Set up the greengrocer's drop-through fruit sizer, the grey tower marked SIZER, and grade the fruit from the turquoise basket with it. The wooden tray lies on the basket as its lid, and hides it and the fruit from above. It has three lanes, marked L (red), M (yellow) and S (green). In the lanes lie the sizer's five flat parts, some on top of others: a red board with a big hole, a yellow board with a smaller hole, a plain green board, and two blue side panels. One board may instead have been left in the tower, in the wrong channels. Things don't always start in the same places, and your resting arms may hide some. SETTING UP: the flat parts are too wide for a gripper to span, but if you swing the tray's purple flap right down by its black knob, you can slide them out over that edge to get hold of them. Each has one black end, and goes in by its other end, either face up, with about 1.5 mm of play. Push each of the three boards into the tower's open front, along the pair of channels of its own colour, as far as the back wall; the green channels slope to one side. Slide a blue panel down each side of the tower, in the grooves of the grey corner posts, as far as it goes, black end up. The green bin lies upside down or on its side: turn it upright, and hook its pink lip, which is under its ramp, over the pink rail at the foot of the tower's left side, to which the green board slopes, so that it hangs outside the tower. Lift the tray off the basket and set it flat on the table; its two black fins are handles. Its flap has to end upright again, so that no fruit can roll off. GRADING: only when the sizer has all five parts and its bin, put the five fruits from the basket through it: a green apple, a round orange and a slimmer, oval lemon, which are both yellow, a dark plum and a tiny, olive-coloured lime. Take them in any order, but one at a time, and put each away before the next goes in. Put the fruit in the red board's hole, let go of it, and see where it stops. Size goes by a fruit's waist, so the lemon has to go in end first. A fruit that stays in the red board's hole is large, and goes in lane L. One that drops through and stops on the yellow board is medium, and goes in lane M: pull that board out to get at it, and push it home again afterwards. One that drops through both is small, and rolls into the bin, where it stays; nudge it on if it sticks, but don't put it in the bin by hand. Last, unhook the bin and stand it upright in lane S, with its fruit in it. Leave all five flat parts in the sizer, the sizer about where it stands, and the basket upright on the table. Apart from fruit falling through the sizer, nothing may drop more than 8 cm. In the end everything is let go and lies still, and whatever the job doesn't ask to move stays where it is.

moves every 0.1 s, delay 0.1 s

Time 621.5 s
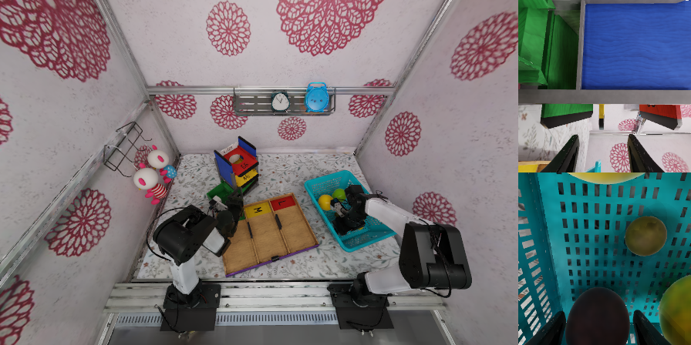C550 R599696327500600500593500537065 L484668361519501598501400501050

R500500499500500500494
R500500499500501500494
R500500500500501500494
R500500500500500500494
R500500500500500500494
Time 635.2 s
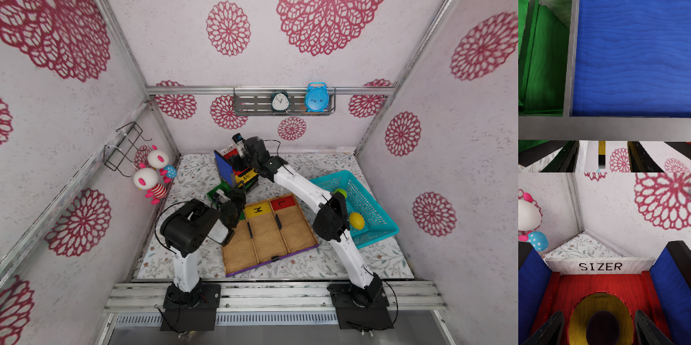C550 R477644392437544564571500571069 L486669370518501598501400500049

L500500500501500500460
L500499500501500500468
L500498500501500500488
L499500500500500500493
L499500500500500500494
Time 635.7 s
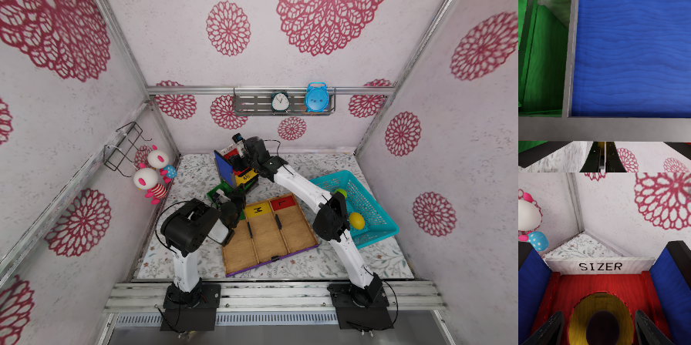C550 R477644392437544564571500571069 L486669370518500598500400500006

L500500500500500500494
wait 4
R502487498502500501500 L501500494500500500507
R504473496504500503500 L503500489
R506459493506500505500 L506497484501499499500
R508444491507500506500 L508494481
R508442490508500506500 L507494484502499499500
R517442481505500504500 L507491484502498498500
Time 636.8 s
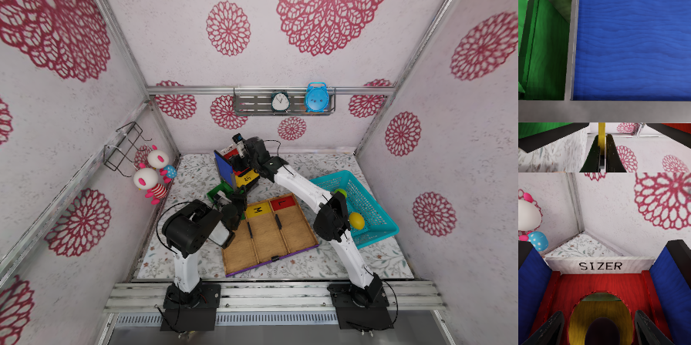C550 R477643392436544564571500571069 L488669367519499598500400499006

R526445470502500502500 L508488483503498498500
R535454463501500501500 L510489481503498498500
R537462460 L509489482502498498500
R535470462503500502500 L508488483503499498500
R532475466504499503500 L508489484502499498500
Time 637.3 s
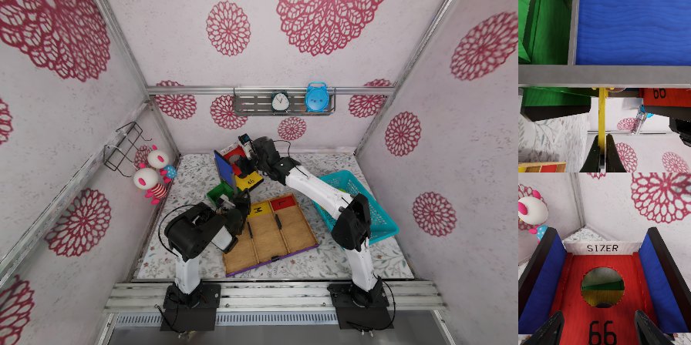C550 R487638381438548562571500571069 L492669363518499598500400499007

R530476468505499504500 L508489484502499497500
R531477469505498504500 L508489484502499497500
R530482474506494505508 L509489484502499497500
R529487480506489505508 L509490484502499497500
R527491486506488505500 L508490485502499497500
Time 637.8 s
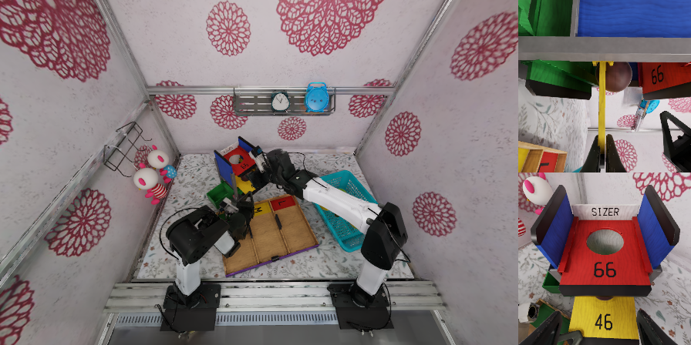C550 R499643368437551559569501572075 L496669358518500598500400500006

R520500492506485504500 L508489485502499497500
R512505493507483504500 L508489485502499497500
R506504494507482504500 L508489485502499497500
R499501497507486505500 L507492489502499498500
R494497500508490505500 L506493492
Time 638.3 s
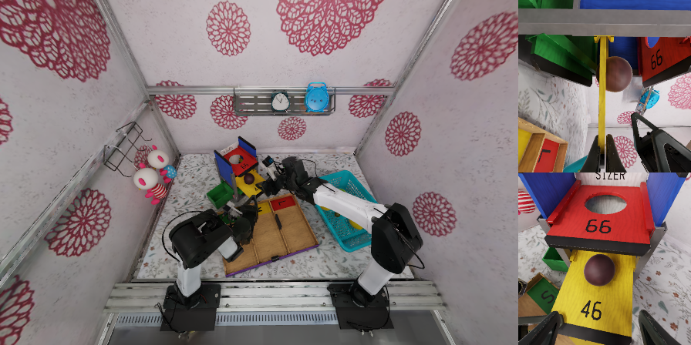C550 R508654366430552549558502581077 L500669354519500598500400500006

R491500501507493504500 L505494494501499499500
R493506502504495502500 L506496495
R494506502503497502500 L505497496
R495503502503497502500 L506497497
R496501501503498502500 L506498497500500500500
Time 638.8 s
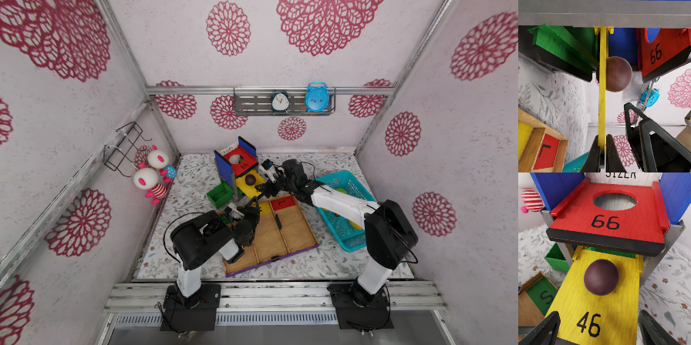C550 R506658367426548546553501585077 L501669352518500598500400500006

R496500501503498501500 L507499497
R496501500503498501500 L507500497
R497502501503498501500 L507500497
R498501501502498501500 L506500497
R499498500 L505500497
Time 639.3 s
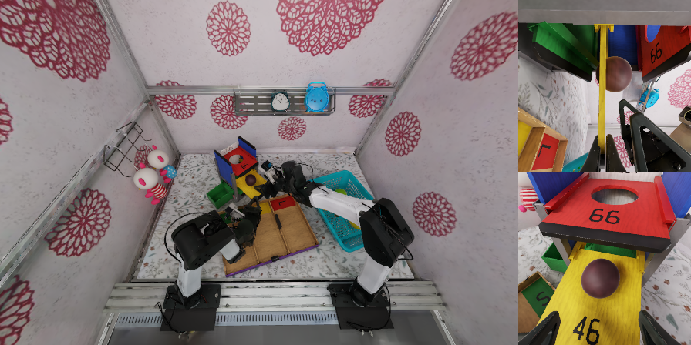C550 R505660368425547546553501585077 L502669352518500598500400500006

R498495499502498501500 L505500497
R498494499502498501500 L505500497
R499494499502498501500 L505500497
R499494499 L504500498
R499494499 L503500499
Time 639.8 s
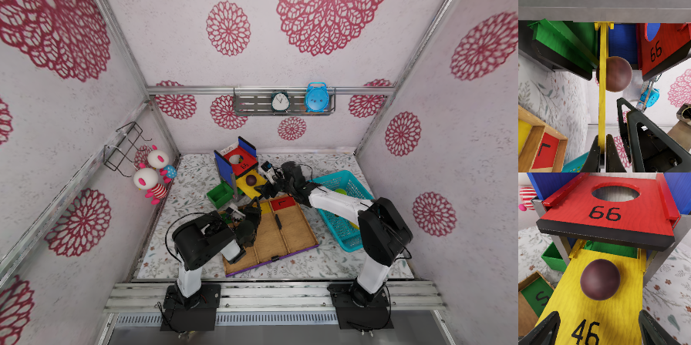C550 R505661368425547546552501585077 L503669352517500598500400500006

R499495499 L502500499
R499495499 L502500499
R500496500
R500496500
R500496500
R500496500
R500497500
R500497500
R500496500
R500497500
R501497500
R500497500
R500497500
R500497500
R500497500
R501497500
R501497500
R501497500
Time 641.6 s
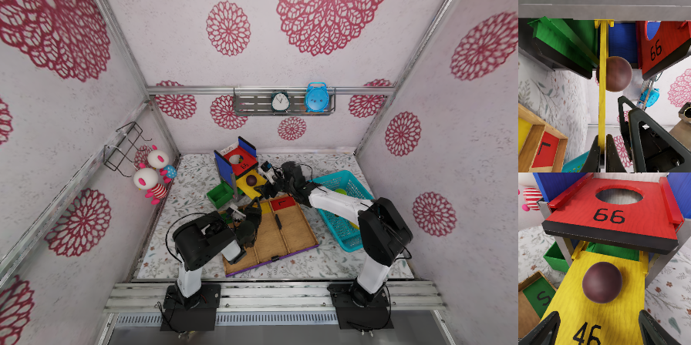C550 R504661367424547545551500586077 L503669352517500599500400500006

hold
hold
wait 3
R493505505
R486508509
R481511514501501500500
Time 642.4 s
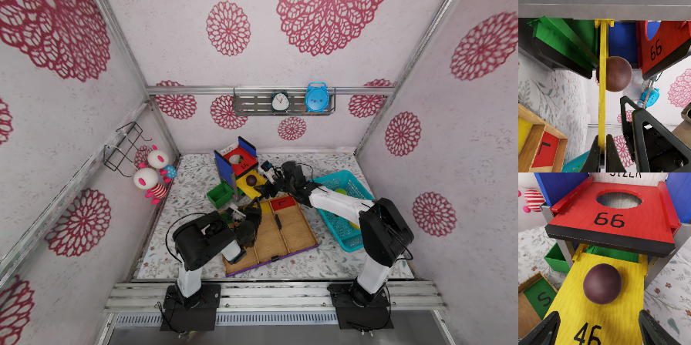C550 R504660367424546545551500586077 L503669352517500598500400500006

R479515516
R481521514
R488520511498502498500
R491517511498502499500
R491515510
